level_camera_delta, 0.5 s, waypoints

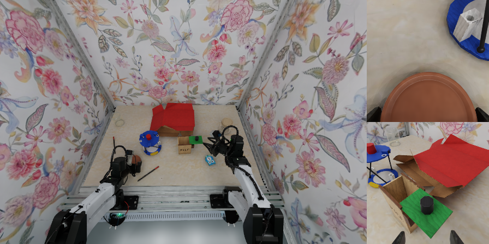R 141 693 407, -70 33 64, 68 1 74, 45. L -331 868 353, 9 66 74, 99 0 -12, 93. Camera 881, 0 78 63, 100 0 0

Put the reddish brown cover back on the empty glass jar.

R500500500500500500501 L500500502502500500487
